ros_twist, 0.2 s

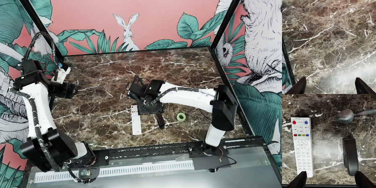R 192 -21 116, 18 -1 -98, 3 -100 1, 75. L 284 364 227, 47 -17 -87, -34 -94 0, 76. Camera -155 38 853, 52 -3 -85, -8 -100 -2

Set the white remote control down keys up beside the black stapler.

right_twist: {linear: {x: 0.027, y: -0.139, z: 0.033}, angular: {x: -0.01, y: -0.08, z: 0.10}}
right_gripper: {position: 0.076}
left_twist: {linear: {x: 0.000, y: 0.000, z: 0.000}, angular: {x: 0.00, y: 0.00, z: 0.00}}
left_gripper: {position: 0.076}
